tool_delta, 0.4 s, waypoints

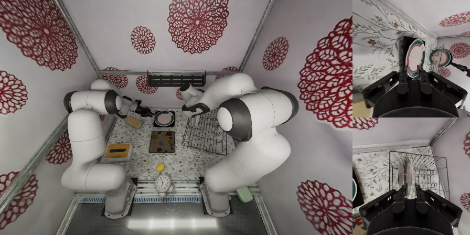R 180 702 648, 39 90 20, 90 -33 -29, 23. L -239 818 716, 81 59 1, 59 -81 2, 28. Camera 896, 0 77 64, 100 0 0

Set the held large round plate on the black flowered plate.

R503497503482500502490 L474539485487499500507
